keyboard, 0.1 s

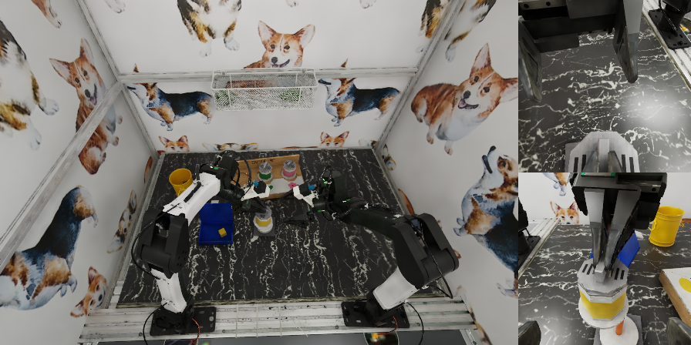R 81 705 421, -98 21 -5, -5 -1 100, 90. L 3 701 418, 82 55 -17, -19 -2 -98, 8. Camera 878, -1 77 64, 100 1 0

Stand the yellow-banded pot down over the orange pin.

R> a10 f2 w1 e1 L> x8
